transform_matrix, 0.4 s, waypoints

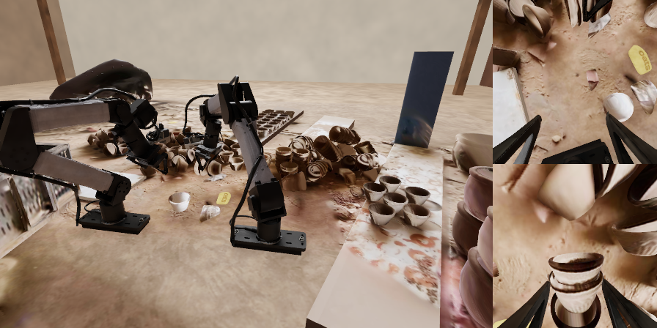R 384 71 52, 3 24 -97, 99 -16 -1, 70. L 162 173 123, 43 -15 -89, -34 -94 0, 88. Camera -603 -283 489, 91 17 -39, 18 -98 0
right matrix: 0.158 0.987 0.025 0.384 0.957 -0.159 0.242 0.071 0.243 -0.014 -0.970 0.052; gripper: 0.070
left matrix: 0.836 -0.342 0.428 0.162 -0.307 -0.940 -0.153 0.173 0.454 -0.004 -0.891 0.123; gripper: 0.088

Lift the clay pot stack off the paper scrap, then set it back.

right matrix: 0.158 0.987 0.023 0.381 0.960 -0.159 0.231 0.063 0.232 -0.014 -0.973 0.104; gripper: 0.064
left matrix: 0.836 -0.343 0.428 0.162 -0.307 -0.939 -0.153 0.173 0.455 -0.004 -0.891 0.123
